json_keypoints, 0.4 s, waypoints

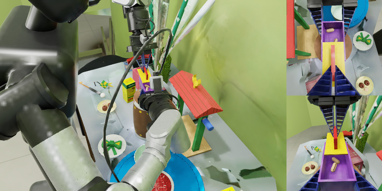R 321 56 271, -6 98 -19, 100 6 -1, 52. L 316 135 308, 3 -56 -83, -100 -6 1, 7. Camera 169 -611 851, 14 73 -67, 98 -19 0
{"right": {"points": [328.3, -61.6, 293.2, 285.2, 53.9, 271.0, 356.9, 58.2, 270.5]}, "left": {"points": [312.8, 201.7, 407.6, 302.8, 133.8, 308.3, 329.7, 135.3, 308.1]}}

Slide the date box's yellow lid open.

{"right": {"points": [328.2, -61.7, 293.3, 305.7, 55.1, 270.9, 336.5, 56.9, 270.6]}, "left": {"points": [311.6, 224.7, 408.1, 305.1, 157.1, 308.7, 325.0, 158.3, 308.6]}}
